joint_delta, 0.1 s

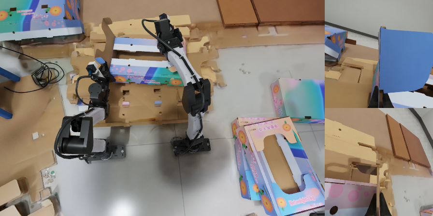R joints 17 111 105 -34 40 -14, 531 -181 279, 76 -44 -49, -9 -81 58, 3. L joints -7 81 24 64 -1 -17, 401 188 243, 99 -9 12, -12 -95 29, 3. Camera -151 -29 1017, 36 -6 -93, -8 -100 3

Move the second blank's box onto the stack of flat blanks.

R501482465516505508497 L501522484537505494497
